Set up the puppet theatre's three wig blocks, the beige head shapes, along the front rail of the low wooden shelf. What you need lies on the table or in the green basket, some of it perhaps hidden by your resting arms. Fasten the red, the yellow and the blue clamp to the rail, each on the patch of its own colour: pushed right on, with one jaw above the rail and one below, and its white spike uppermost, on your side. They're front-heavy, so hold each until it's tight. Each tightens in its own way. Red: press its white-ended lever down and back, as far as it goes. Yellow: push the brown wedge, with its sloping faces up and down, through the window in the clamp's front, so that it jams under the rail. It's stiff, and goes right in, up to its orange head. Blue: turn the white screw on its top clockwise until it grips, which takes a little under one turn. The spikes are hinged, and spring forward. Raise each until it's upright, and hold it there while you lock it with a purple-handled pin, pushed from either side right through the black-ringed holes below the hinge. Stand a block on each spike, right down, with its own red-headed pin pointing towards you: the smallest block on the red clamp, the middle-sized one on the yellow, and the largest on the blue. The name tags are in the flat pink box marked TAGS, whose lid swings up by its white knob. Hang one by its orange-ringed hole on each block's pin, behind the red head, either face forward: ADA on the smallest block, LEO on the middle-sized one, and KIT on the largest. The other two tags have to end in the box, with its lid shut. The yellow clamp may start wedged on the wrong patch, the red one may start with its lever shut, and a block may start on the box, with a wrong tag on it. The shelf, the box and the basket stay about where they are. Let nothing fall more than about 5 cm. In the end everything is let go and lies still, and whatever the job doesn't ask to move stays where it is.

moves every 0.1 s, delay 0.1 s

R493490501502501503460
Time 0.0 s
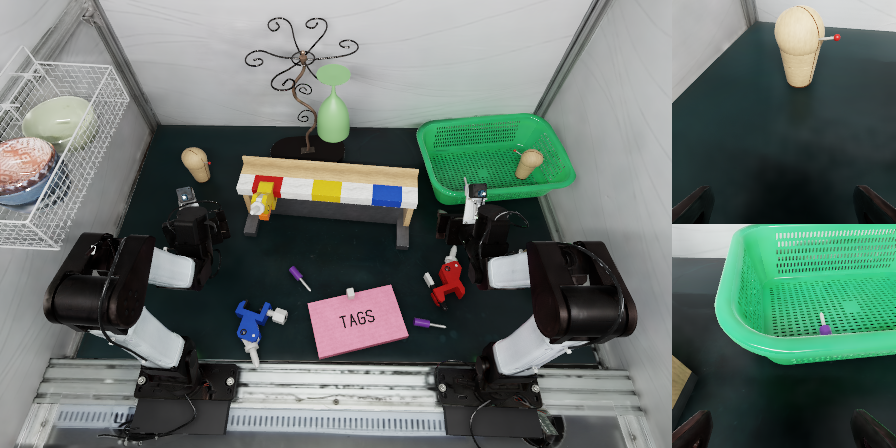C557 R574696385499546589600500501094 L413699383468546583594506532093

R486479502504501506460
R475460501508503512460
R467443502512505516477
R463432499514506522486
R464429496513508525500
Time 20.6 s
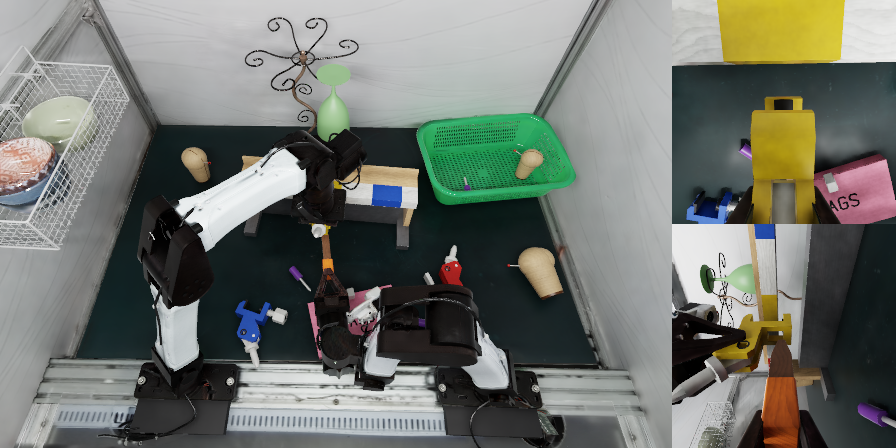C557 R495686339489500599499600500022 L492675363502598519599500489032

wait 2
L500500508
L499498515499498500490
L500499521
L500506525
L498519522496500504490
L498526518494501505490
R498501512 L499525518496501504490
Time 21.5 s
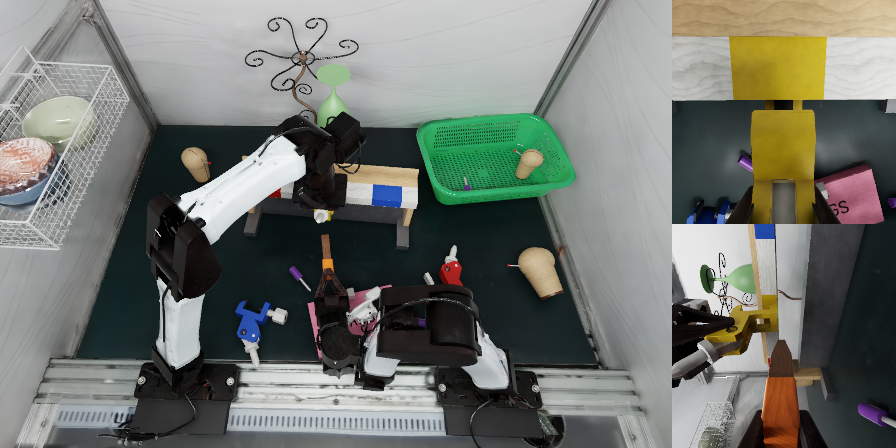C557 R495686339489500599499600500022 L493671370504598522600498490032

R496501522 L499521519498500502490
R494501527 L500518519
R492501525 L500516515
R490501518 L502515511
R491501514 L502515509
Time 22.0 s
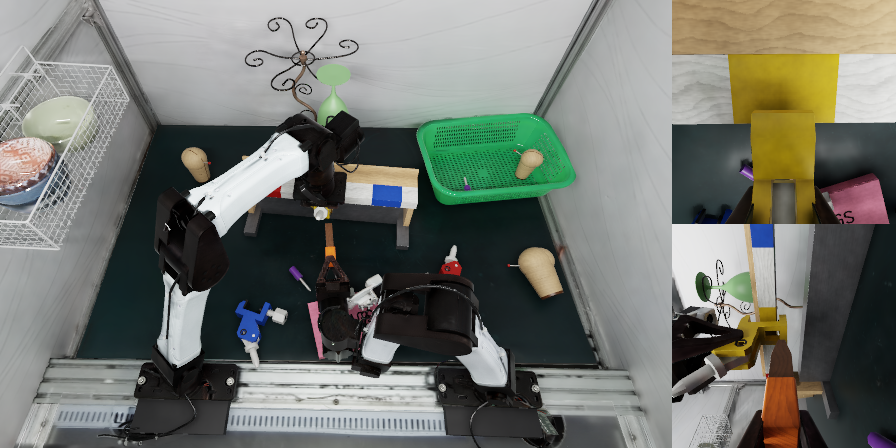C557 R496686347492500600500600500022 L493674373503598521600499490032

R491500512 L501516509498500502490
R491499510500498500490 L501516508498500502490
R493499511 L500515508498500502490
R494500510 L500515508498500502490
R494500510 L500515508498500502490
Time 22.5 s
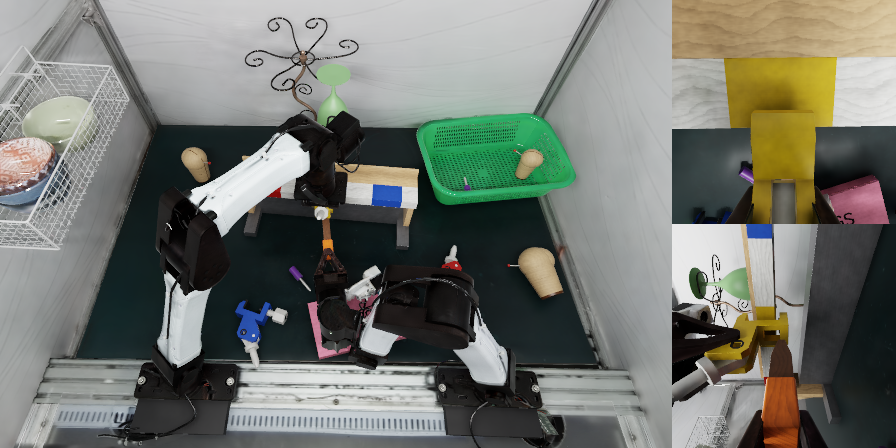C557 R495686352490501599500600499022 L493675374503598521599499490032

R494500508 L500515508498500502490
R494499505 L500513507
R494499503 L500508504
R495500502 L500501502
R495499502 L500501502
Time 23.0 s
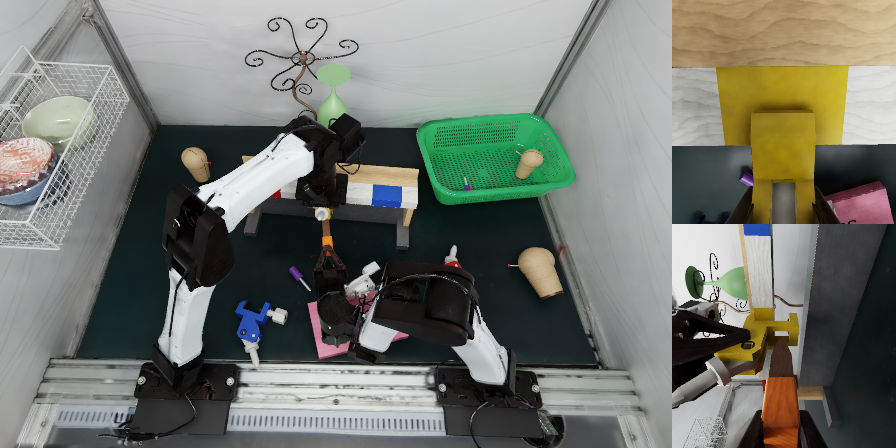C557 R495687353489501599501600499022 L493678375502598519599500490032

R496499502 L500501502
R497499501 L501501502
L501501502
L500501502
L500501502
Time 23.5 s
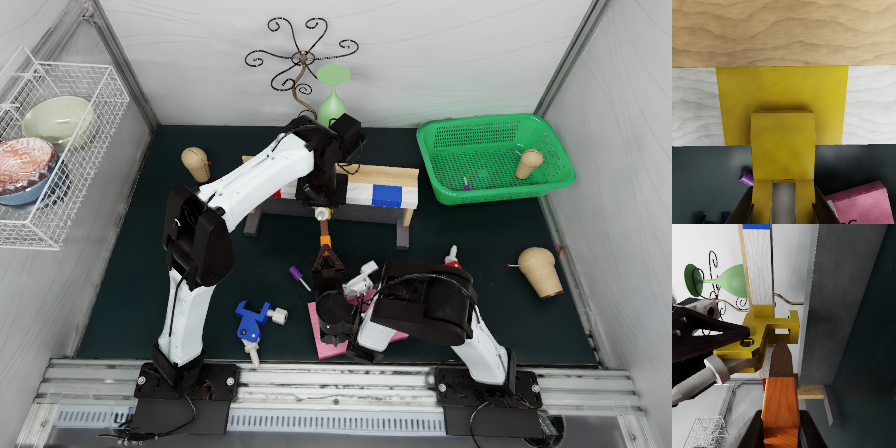C557 R494687354489501599501600499022 L493678375501598519599501490032

L501501502
L501501502
L500501502
L501501502
L500501502
L501501502
L501501502
hold
L500501502
R500500503 L500501502
R500500506500502501490 L501501502
R500501507
R499501508
R500503507500502500490
R500502505
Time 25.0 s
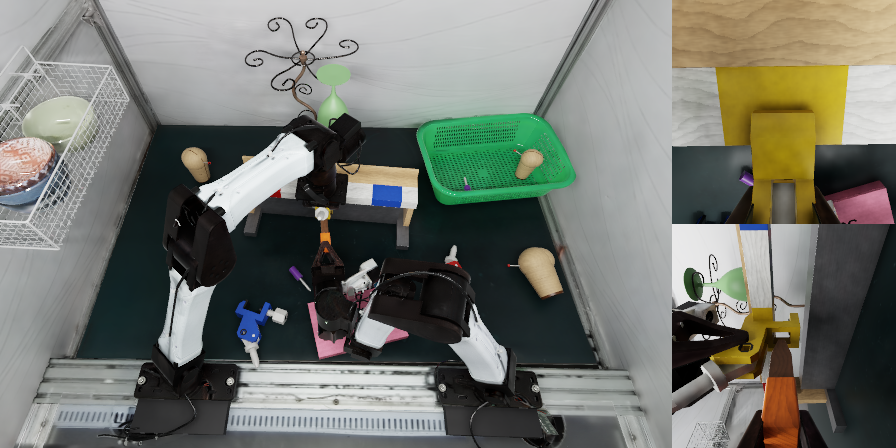C557 R494686356491500600499600499022 L493678375501598519599501490032

R499502505
R500501505500502500490
R499501506
R500501506
R500502506500502500490
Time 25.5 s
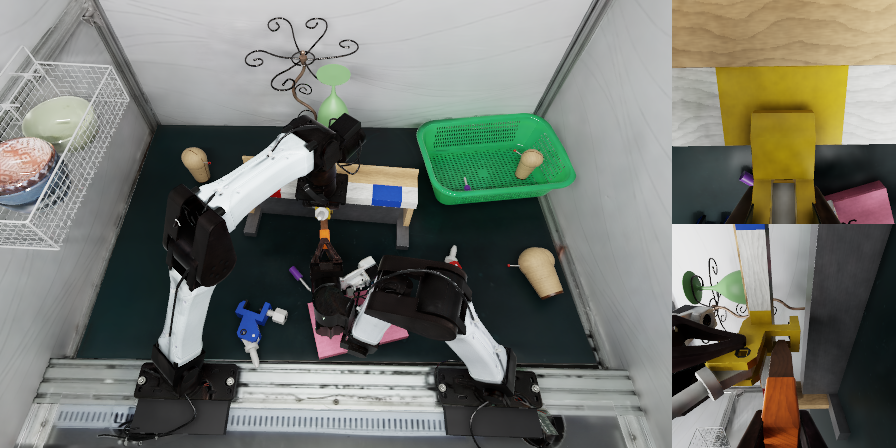C557 R493687358493500600498600500022 L493678375501598519599501490032

R500500500500500500490
hold
R501500499
hold
R504500500500502500490
R507500500500504500490
R507500500500504500490
R509500500500505499490
R512500500500507500490
R514500500500508500490
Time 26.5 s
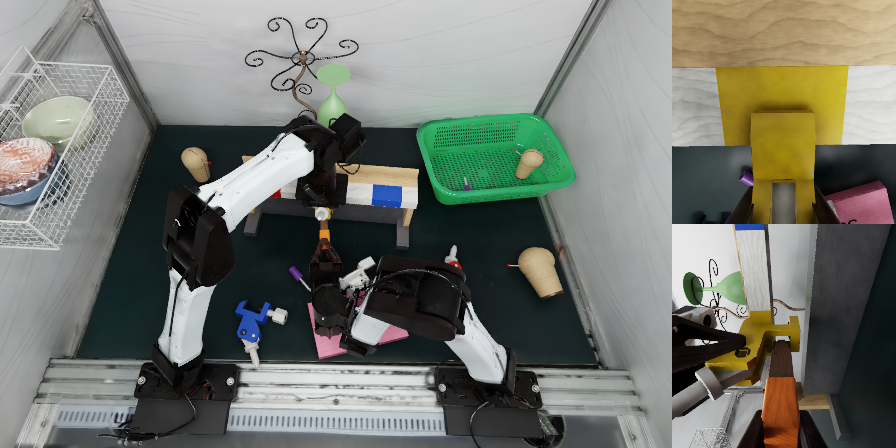C557 R493687358493500600497600500022 L493678375501598519599501490032

R515501500500509499490
R513501502500508499490
R512501503500508500490
R513501506500508500490
R513501508500509500490
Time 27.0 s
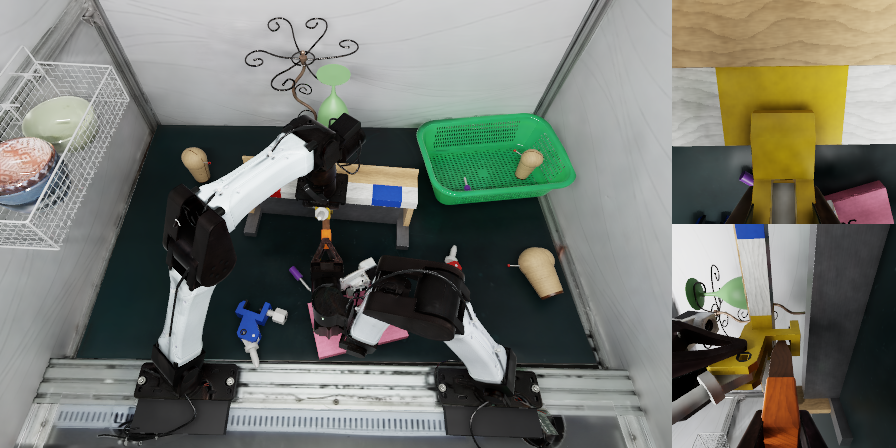C557 R494687358496500600497600500022 L493678375502598519599500490032

R511501509500507500490
R509501510500506500490
R507501510500504499490
R507501508500504499490
R507501506500504499490
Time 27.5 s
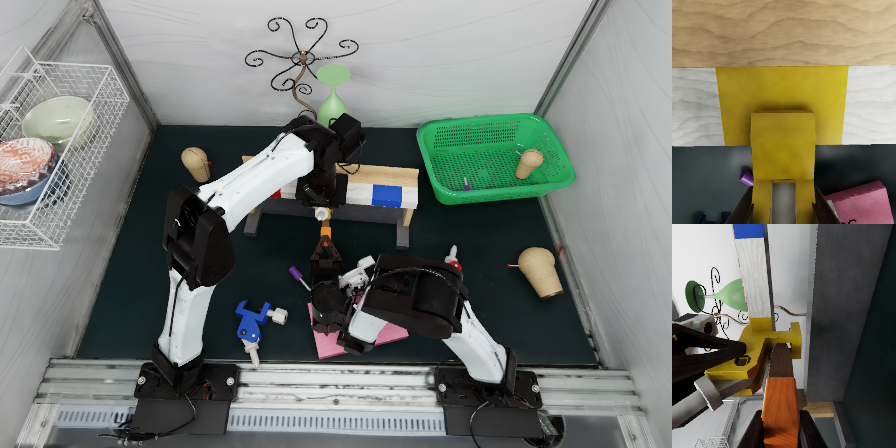C557 R493687360497499600496600501022 L493678375502598519599500490032

R507501506499504499490
R507501506499504499490
R507501506499504499490
R507501506500504499490
R507501506500504499490
R507501506499504499490
R503500511498505496490 L501504498499500501490
R499499515497507494490 L502507495498500501490
R499499523497508494490 L501509493497500502490
R501499529498508495490 L500512491495500502490
R505498530499507497490 L499514489494500503490
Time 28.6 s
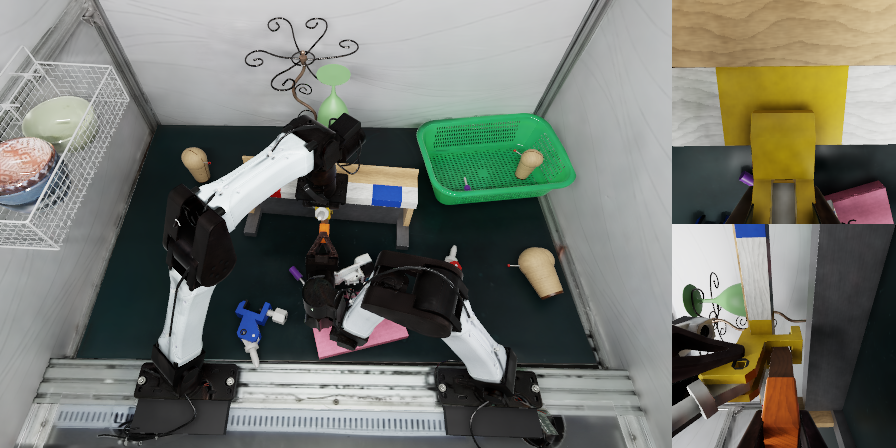C557 R492686363503501600498600499022 L493678375502598519599500490032

R506499527500506498490 L498517487493500504490
R509497525500505499490 L498519485492500504490
R512495525500505500490 L497522483490500505490
R512495523500504500490 L497521483490500505490
R514494528501505501490 L497521483490500505490
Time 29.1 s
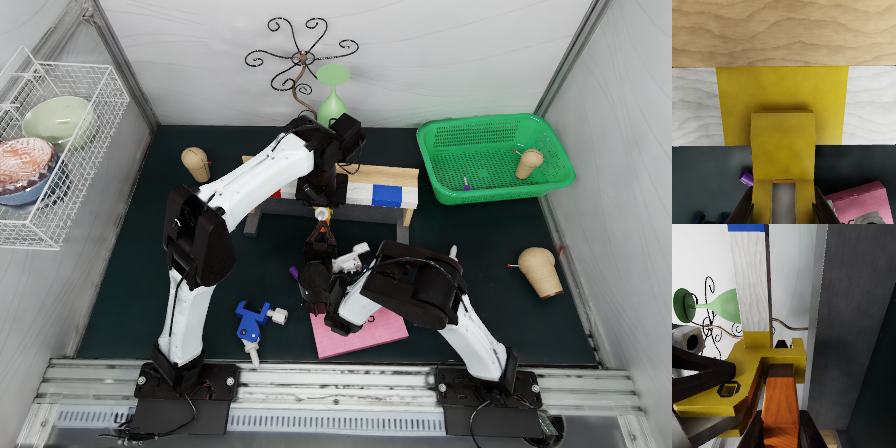C557 R492686369506501600500600499022 L493678375502598519599500490032

R516493532501505501490 L497521483490500505490
R517493536501506501490 L497521483490500505490
R517493534501506501490 L497521483490500505490
R518492535501506502490 L497521483490500505490
R520492534501506502490 L497521482490500505490
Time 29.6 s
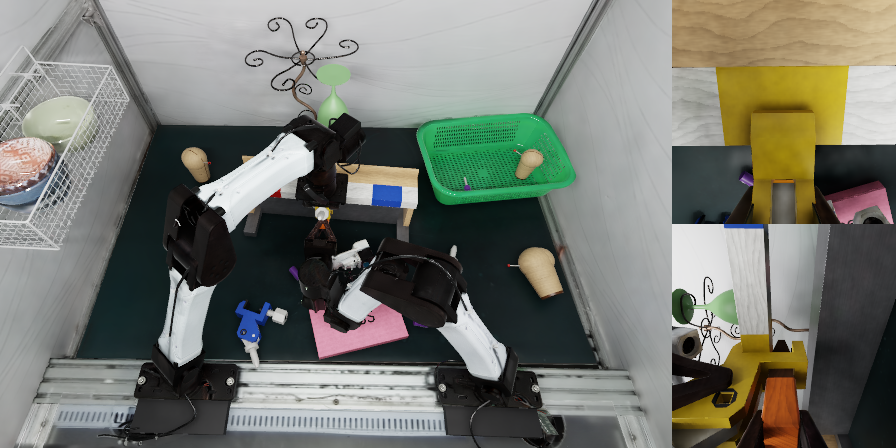C557 R492686371506501600500600499022 L493678375502598519599500490032

R520492533501506502490 L497521482490500505490
R521491533502507502490 L497521483490500505490
R522490534502508502490 L497521483490501505490
R522490532502508502490 L497521483490501505490
R522490532502508502490 L497521482490500505490
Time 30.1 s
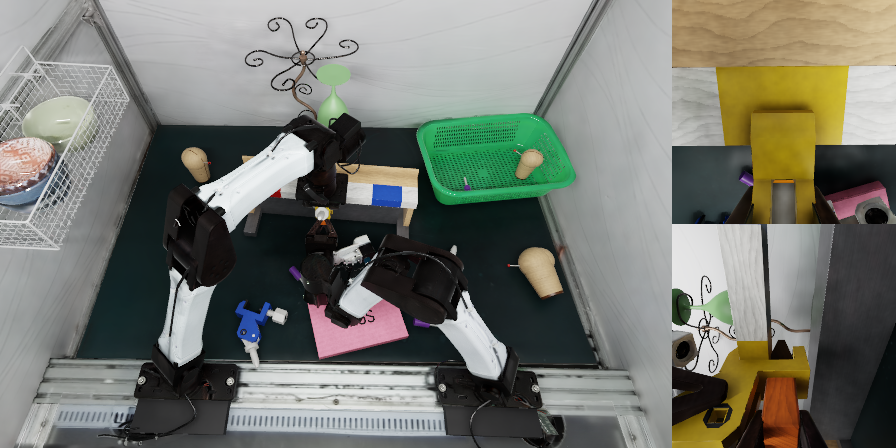C557 R493686374505501600500600499022 L493678375502598519599500490032

R522490532502508502490 L497521482490500505490
R522490532502508502490 L497521482490501505490
R522491532502508502490 L497522482490501505490
R522490532502508502490 L497522482490500505490
R522490532502508502490 L497521482490500505490
R522490532502508502490 L497521482490500505490
R522490532502508502490 L497521482490501505490
R522490532502508502490 L497521482490501505490
R522490532502508502490 L497522482490500505490
R522491532501508502490 L497521482490500505490
R522490532501508502490 L497521482490501505490
R522490532502508502490 L497521482490501505490
R522490532502508502490 L497521482490500505490
R522490532502508502490 L497521482490500505490
R522490532502508502490 L497521482490500505490
R522490532502508502490 L497521482490501505490
R522490532501508502490 L498511491495500503490
R522490532501508502490 L500500500500500500490
R522490532502508502490 L500500500500500500525
R522491531502508502490 L500501500500500500525
R522491531501508502490 L500501499499500500522
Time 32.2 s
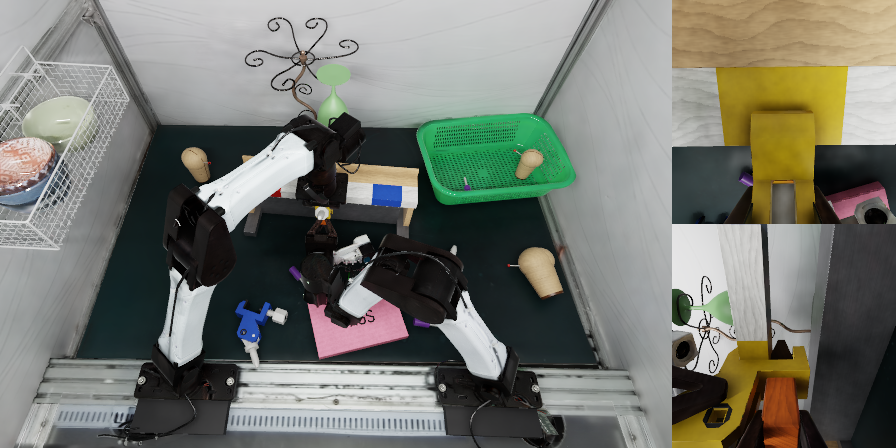C557 R493686374505501600500600499022 L493678376503598520600499490043

R522491531501508502490 L497501491497500502500
R522491531501508502490 L497500487496501503500
R522491531501508502490 L496499485496501503500
R522491531501508502490 L496500485496501503500
R522491531501508502490 L495499487496501503500
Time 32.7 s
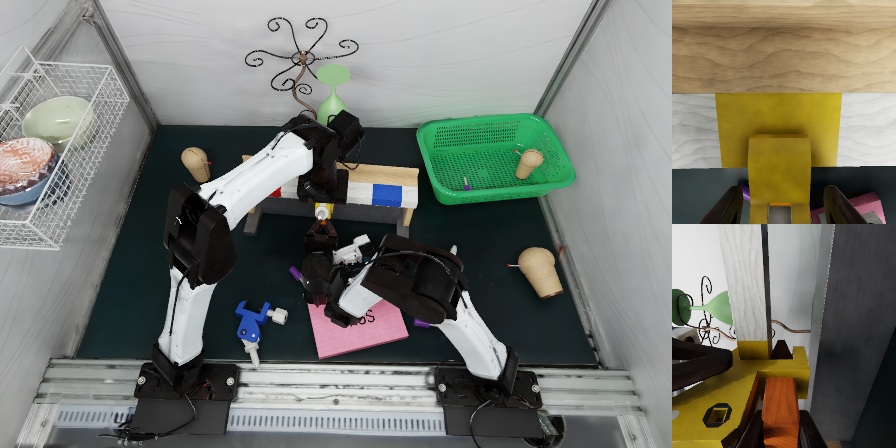C557 R493686374505501600500600499022 L494679379504598521600498491055

R516493522501505502490 L497489486497501502500
R510495514501503501490 L500479486
R504498506500501500490 L500464487501500499500
R500500497500499500490 L498456487503499496500
R500499499500499500514 L490455484503496495500
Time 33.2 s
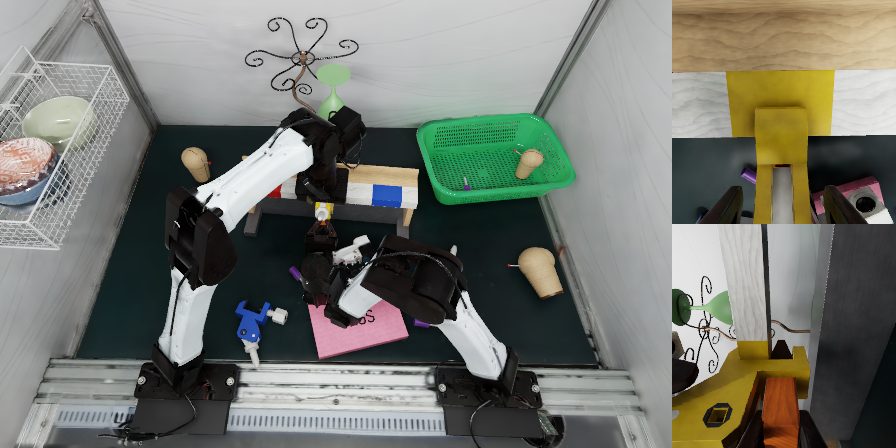C557 R493686374505501600500600499022 L493673375503598520599499489055

R501499500500499500509 L484451481504494493500
R501499500500499500507 L479451477505491489493
R501497500 L477454474506488486493
R501499487 L476473472501485486495
R501500475 L477490477496482487500
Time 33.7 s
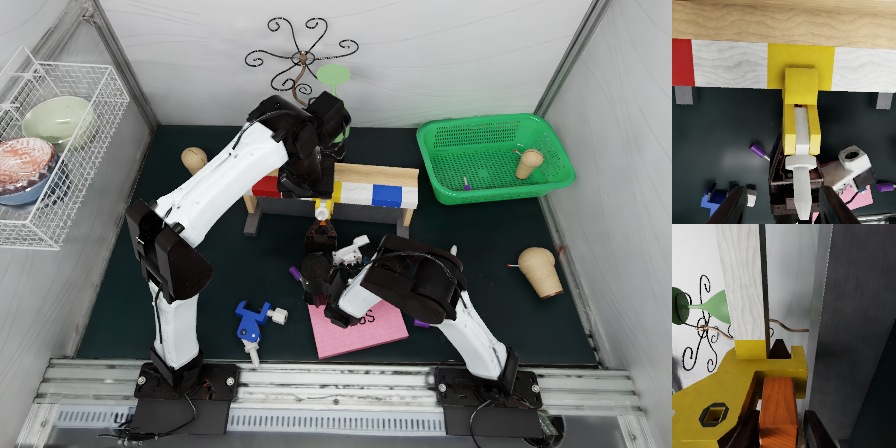C557 R493687374505502600500600498030 L486658367508597524600493496049

R514488464499502503500 L480508483490478489500
R524473456498504505500 L482519484486476490500
R545459462496507507500 L484525483484475491500
R559449474497510510500 L485526481482474492500
R567457499493508500480 L487528482482472493500
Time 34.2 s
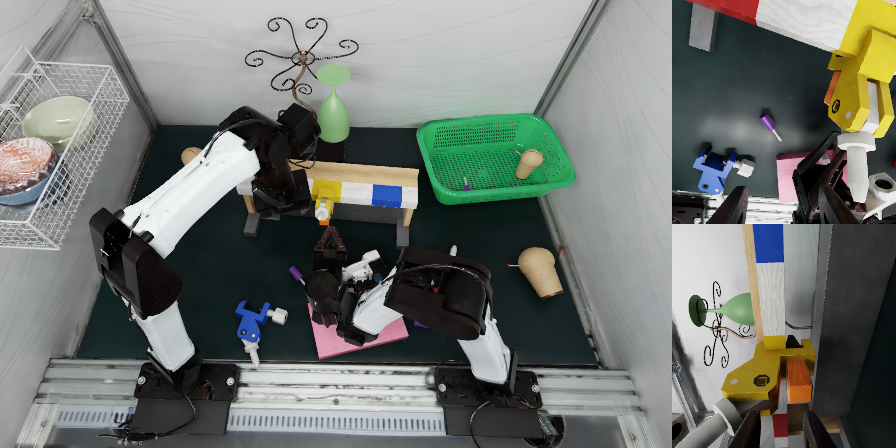C557 R499679361504504600494600497030 L476665359508599510597490523048

R567471518489505488480 L489532483481471493500
R555487545484498471489 L492541485481471494500
R540499559480490460500 L496548488482472495500
R528505565478482453500 L504557497487477495500
R521501564479475452500 L511565505491482495500
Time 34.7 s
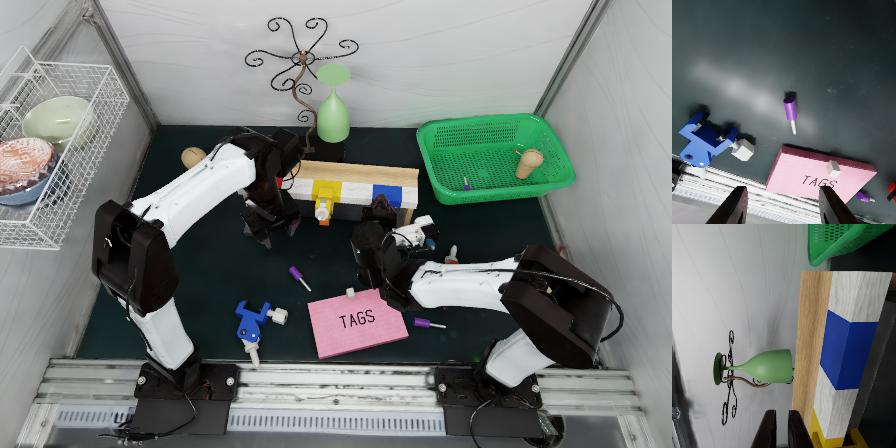C557 R525664375514514598507599485010 L469680353508599489584499555048

R516496549483474459500 L515562507495488495500
R512493535486474466500 L516553507498492495500
R500495515491480478500 L513530506501494495500
R492495503495485486500 L511514505502496496500
R490494496498490493500 L508506503501497496500
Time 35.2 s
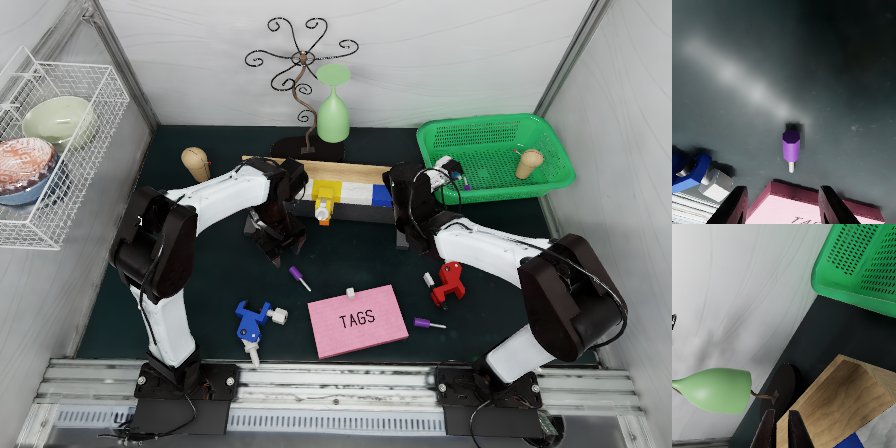C557 R536665394503532595548583471010 L471700354511598484577502564048

R494490497500494496500 L505504500499497497500
R496487498502497498500 L503504497498498498500
R498485498503498499500 L502504496497498499500
R499485499503499500500 L501504496497498499500
R499489499 L501503497
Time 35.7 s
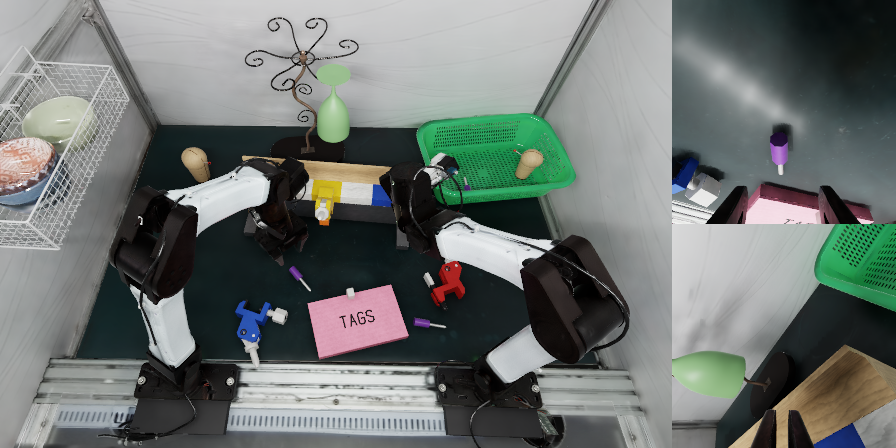C557 R534665393498534594554579472010 L473700355513598486576499565048

R499495500 L500503497
L500502498
R499503499
R499502500
R500502500
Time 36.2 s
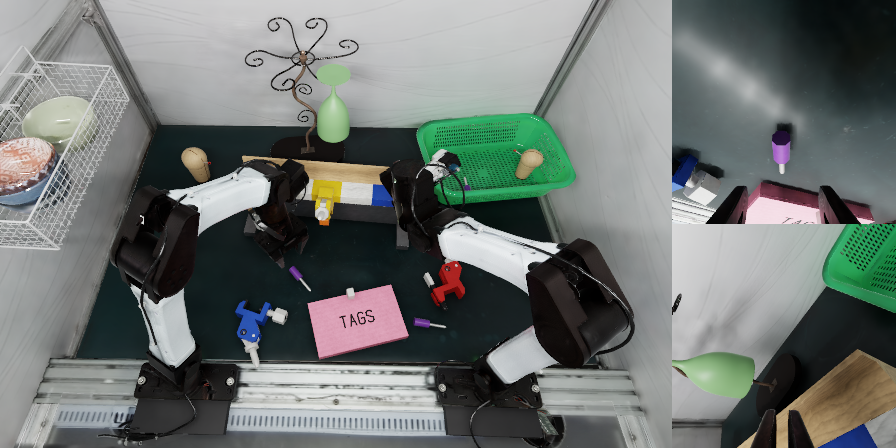C557 R534662393498532595554580474010 L473701354514598484575500566048

R501502500
R501502500
R501502500
R501502500
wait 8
L501509498
L502518496500501500500
L501517496
L504518498
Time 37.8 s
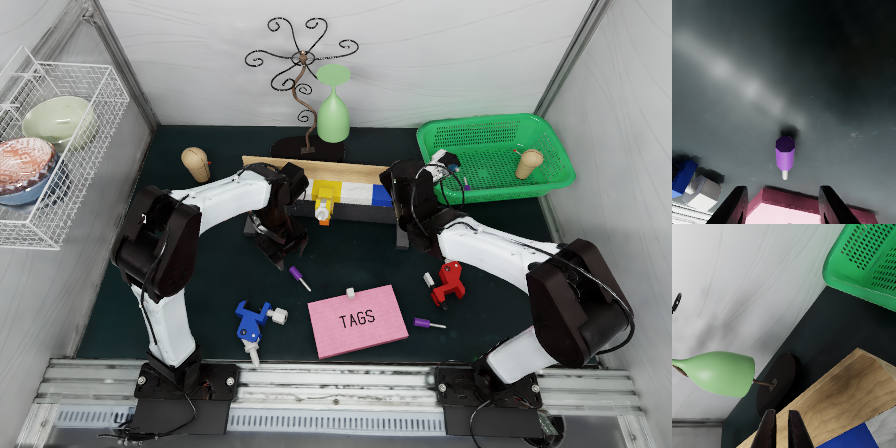C557 R533662393498532595554580474010 L472704353513598483575501566048

L506515501
L506516501
L506515500
L505510501
L505508501
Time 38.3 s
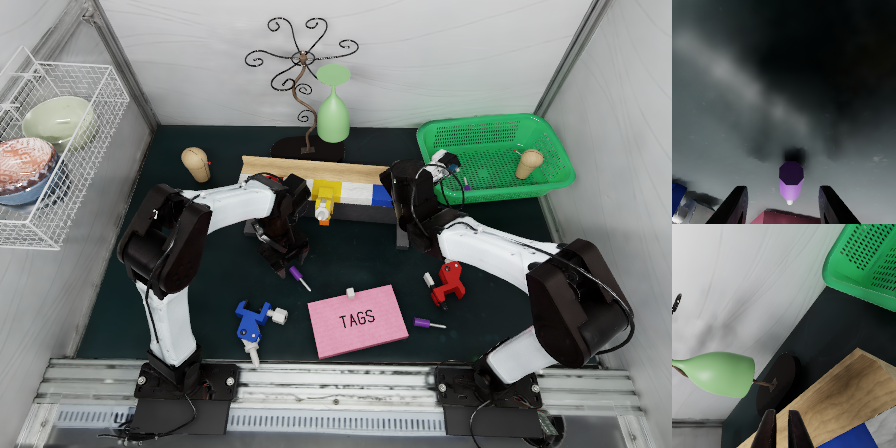C557 R534662393498532595554580474010 L473711352513598483576501565048

L505507501
L504509500
L504510499
L503508499
L503505500
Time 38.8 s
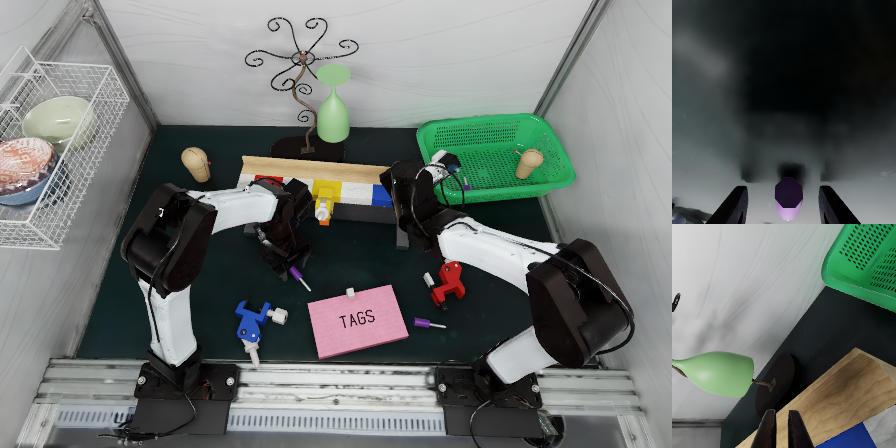C557 R534663393498533595554580474010 L474714351514598483576501565048

L503502501
L503501501
L503500500
L502500500500500500460
L502500499500500500460
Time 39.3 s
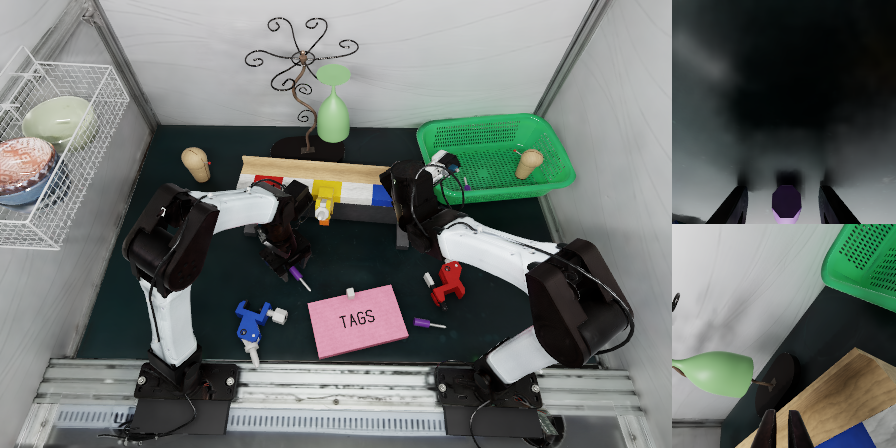C557 R534663393498533595554580474010 L474715351514598484576500566039

L501500500500500500470
L501500500500500500485
L501500500500500500486
L500500500500500500486
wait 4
R488502492501496495500
R477503484503493489500
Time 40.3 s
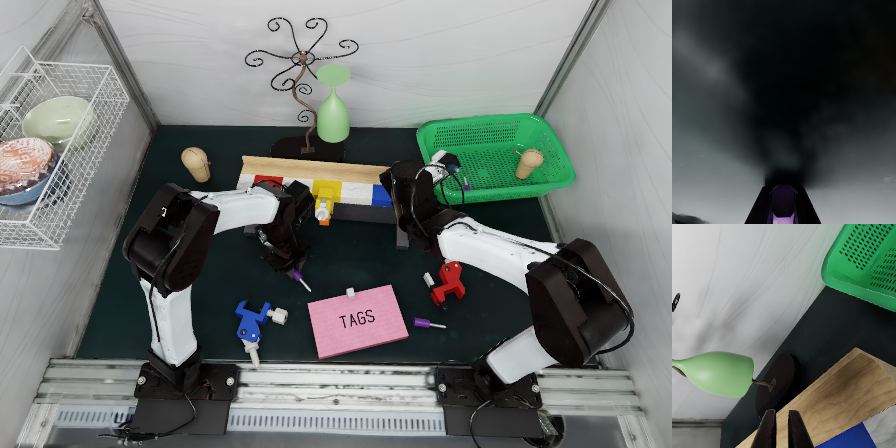C557 R534663393498532595554580474010 L474715351514598484575500566015

R460506468506486478500
R451506457508482470500
R450506448512480464500
R453502444515480461500
R461499444517482461500 L495494496
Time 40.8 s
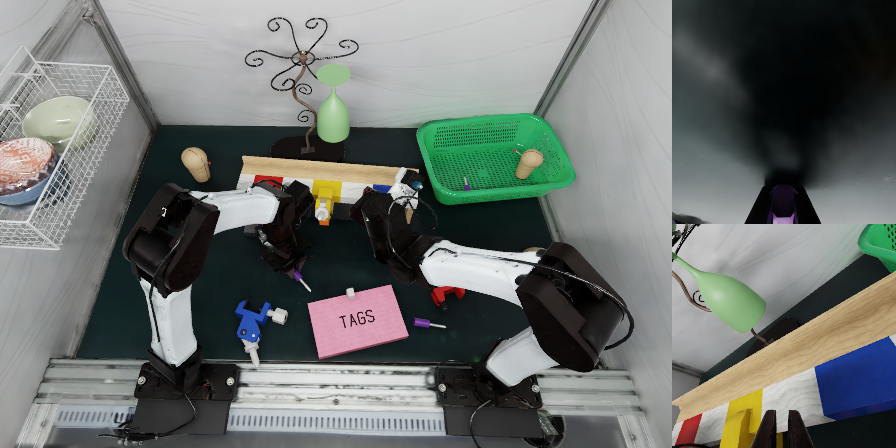C557 R515669377485530594579560493010 L474715351514598484575500566015

R467496445519483462500 L490488491
R473494454519486466500 L480474477
R475494462518487469500 L472460465
R476493475516490474500 L478451489511488494490
R477496482514491477500 L486450519520477490490
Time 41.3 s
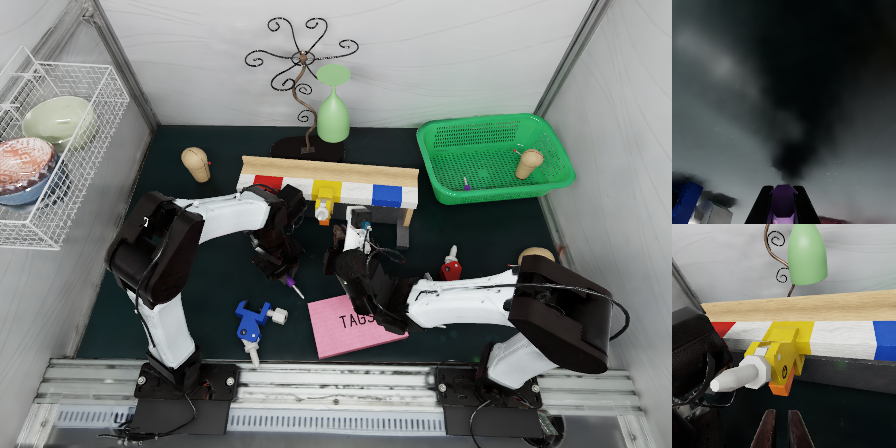C557 R499671356472522594595519523010 L470710345514598484575500566015

R482498500510495484500 L493455547526467485490
R485495514507498491500 L500457563529462482490
R487492521505500497500 L501452569530460479490
R486488522504500501500 L501443573532460476490
R487489518502498502500 L506443562529466477490
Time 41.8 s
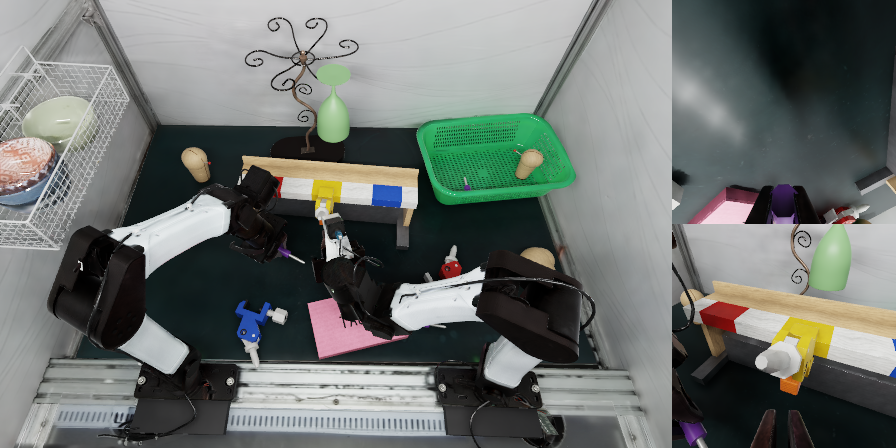C557 R494674357473520594596498528010 L468695359531593519543468585015

R486491514502497503500 L511447550525473479490
R489491509501497503500 L509462533517482486490
R490492505501497502500 L504473522512489491490
R491490502501497502500 L501479513509494495490
R491490502501497502500 L501482510508496496490
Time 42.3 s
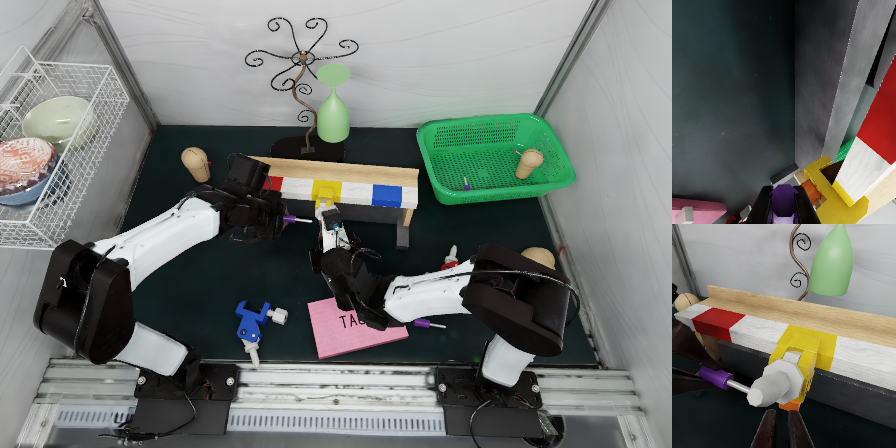C557 R493674361473519594596498528010 L471685372538581544513448585015

R492490502501498503500 L500483509508497497490
R492490502501498503500 L500483508508498497490
R494492502 L500485506507499498490
R496496501 L500489504505499499490
R498498500 L500495503
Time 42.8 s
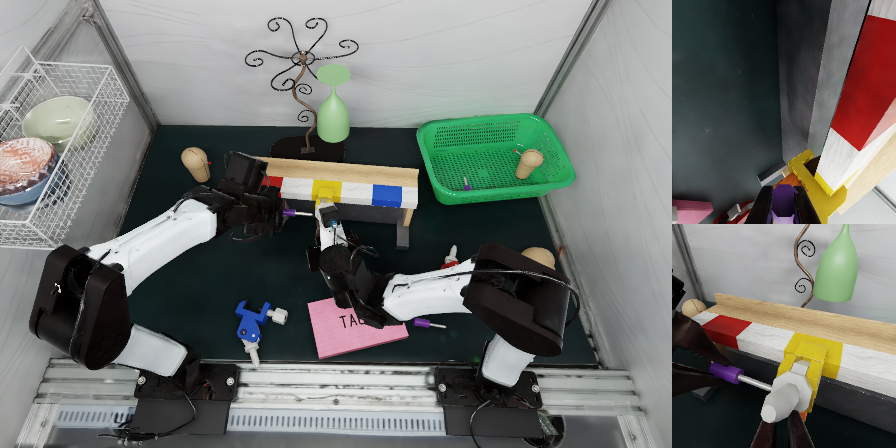C557 R491672362471518594596500529010 L471681374539578550509443582015

R499498501
R499498501
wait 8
R497500497500499500500 L503501500499501500490
R496501495 L507501501
R497495497501499502500 L506501501
R499488499501500503500 L505501502
